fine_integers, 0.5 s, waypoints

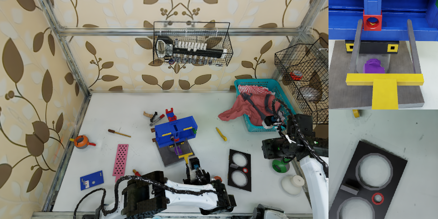R 237 -328 215, 46 7 -88, 13 -99 -1, 5. L 196 -36 135, 91 23 -33, 27 -96 6, 17. Camera -120 54 893, 63 2 -78, 1 -100 -2
23653,-32758,21490,-30029,-1996,-7476,532,19607,-3600,13527,-24467,-3833,-17508,1721

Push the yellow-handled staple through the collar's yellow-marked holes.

23641,-32783,21458,-30120,-1979,-7440,548,18666,-3163,10523,-24839,-3926,-15829,0
